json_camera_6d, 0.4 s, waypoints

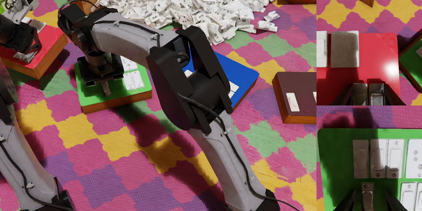R -144 -72 814, -7 29 96, 96 -26 15, 45. L -333 -160 787, 20 11 97, 92 32 -22, 46. Camera 710, 0 -54 -84
{"right": {"position": [-0.144, -0.072, 0.814], "rotation": [-0.286, -0.923, 0.257, 0.956, -0.256, 0.145], "gripper": 0.045}, "left": {"position": [-0.333, -0.160, 0.787], "rotation": [0.338, -0.940, 0.041, 0.921, 0.321, -0.222], "gripper": 0.046}}

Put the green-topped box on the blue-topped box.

{"right": {"position": [-0.149, -0.065, 0.823], "rotation": [-0.284, -0.922, 0.263, 0.956, -0.252, 0.147], "gripper": 0.046}, "left": {"position": [-0.333, -0.160, 0.787], "rotation": [0.338, -0.940, 0.041, 0.921, 0.322, -0.222], "gripper": 0.001}}
